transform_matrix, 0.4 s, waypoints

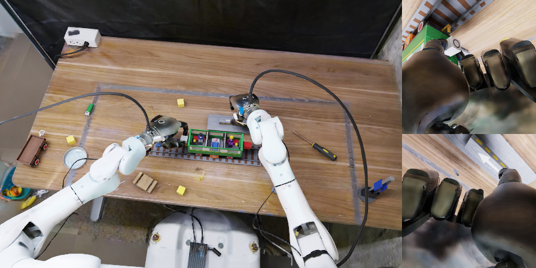R 628 -66 86, 9 35 -93, -100 0 -10, 39, tips 33 -133 245, 35 -183 246, 32 -137 144, 51 -142 133, 63 -144 118. L 511 105 92, 6 -38 -92, 100 -2 7, 17, tips -39 152 232, -40 178 233, -17 148 143, 1 156 132, 19 161 122. Camera 32 1 1135, 43 4 -90, 9 -100 0
right matrix: 0.034 -0.995 0.090 0.628 -0.938 0.000 0.347 -0.066 -0.345 -0.096 -0.934 0.086; gripper: 0.039; thumb: 0.033 -0.133 0.245; index: 0.035 -0.183 0.246; middle: 0.032 -0.137 0.144; ring: 0.051 -0.142 0.133; little: 0.063 -0.144 0.118
left matrix: 0.044 0.997 0.060 0.511 0.924 -0.018 -0.382 0.105 -0.380 0.073 -0.922 0.092; gripper: 0.017; thumb: -0.039 0.152 0.232; index: -0.040 0.178 0.233; middle: -0.017 0.148 0.143; ring: 0.001 0.156 0.132; little: 0.019 0.161 0.122

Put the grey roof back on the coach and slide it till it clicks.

right matrix: 0.028 -0.996 0.081 0.631 -0.939 0.001 0.343 -0.073 -0.342 -0.086 -0.936 0.031; gripper: 0.042
left matrix: 0.044 0.997 0.059 0.511 0.924 -0.018 -0.381 0.105 -0.379 0.071 -0.923 0.092; gripper: 0.011
